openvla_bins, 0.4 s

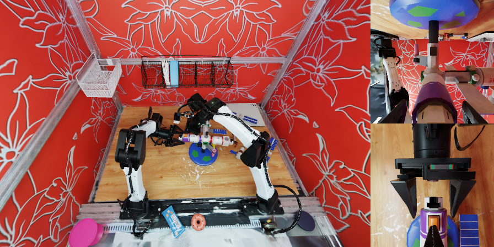R 6 44 812, -51 52 68, 9 -76 65, 0. L -12 83 861, 96 24 16, 8 -76 64, 69. Camera 863, 1 -64 -77

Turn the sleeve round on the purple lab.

128 128 128 128 128 128 0 128 129 127 128 128 128 189
